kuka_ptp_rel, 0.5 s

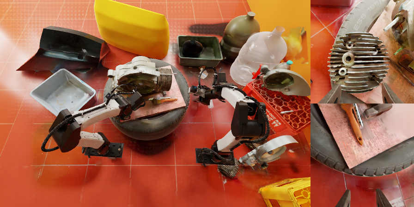R joints 3 93 56 -35 -35 -77, 324 -199 306, 22 59 -78, 98 -14 16, 35. L joints -43 75 45 -55 -33 -98, 220 229 319, 44 34 -83, 79 -58 18, 56. Camera -177 8 1176, 46 3 -89, 7 -100 0

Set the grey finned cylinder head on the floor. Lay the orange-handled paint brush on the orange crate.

R: PTP_REL {A1 8.52, A2 9.07, A3 10.12, A4 -5.63, A5 0.76, A6 -8.23}
R: GRIP(36.8)
L: PTP_REL {A1 -0.25, A2 0.32, A3 -0.01, A4 -0.05, A5 -0.23, A6 -0.40}
L: GRIP(56.5)
